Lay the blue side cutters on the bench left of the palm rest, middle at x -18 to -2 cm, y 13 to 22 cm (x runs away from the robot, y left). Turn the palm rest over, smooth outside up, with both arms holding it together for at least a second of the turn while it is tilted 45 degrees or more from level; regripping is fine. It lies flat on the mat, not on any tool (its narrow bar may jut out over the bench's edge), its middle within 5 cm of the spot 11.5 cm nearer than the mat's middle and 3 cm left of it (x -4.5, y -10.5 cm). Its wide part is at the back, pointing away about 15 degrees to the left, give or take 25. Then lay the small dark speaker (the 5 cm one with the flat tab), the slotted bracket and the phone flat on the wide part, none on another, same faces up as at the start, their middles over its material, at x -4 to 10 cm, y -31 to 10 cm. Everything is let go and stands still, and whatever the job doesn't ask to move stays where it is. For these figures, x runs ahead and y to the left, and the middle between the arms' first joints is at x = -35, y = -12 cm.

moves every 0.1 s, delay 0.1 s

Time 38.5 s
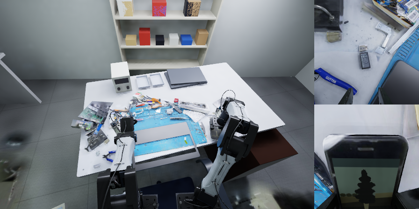C551 R594694353497600498598502482067 L454689336464586535568499573036

R506472510508500497490 L487499509502490502500
R505474510507500497490 L489501507502492502500
R504478507506500497490 L490503507501494502500
R503486504504500498490 L490502509502494502500
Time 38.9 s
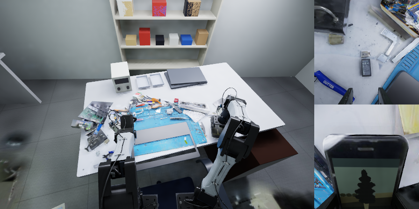C551 R596688355500600504598501482067 L452691337461587532562499578036

R501496501 L490501509502495502500
R500502499 L490501510502495502500
R500503499 L490500510502495502500
R500503500 L491498508503496502500
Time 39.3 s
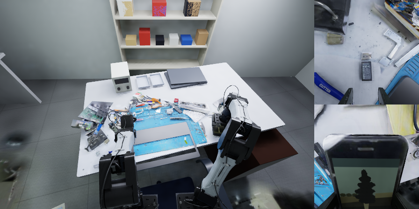C551 R596686356501600505598500482067 L451694338461587530560500580036

R499503500 L492496507503497502500
R500503500 L493495506502497502500
R500503500 L493495505502498502500
R499503500 L493495505502498502500
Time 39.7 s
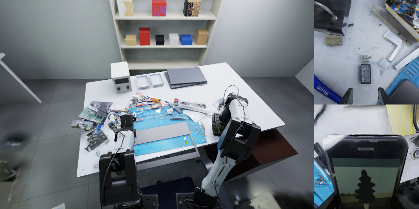C551 R596686356501600505598500482067 L451694339460587530559499581036

R499503500 L493495505502498502500
R499503500 L495495505502499502500
R500503499 L497497504
R500503500 L498499502
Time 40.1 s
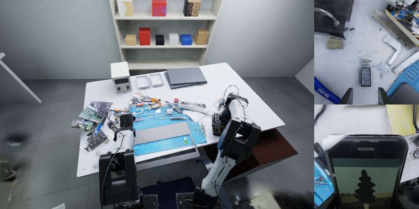C551 R596686356501600505598500482067 L449693340459586531558498582036

R499503499
R499503500
R499503499
R499503499
R490503500499504501490 L499513501500499500500
R481503500499508501490 L497527503
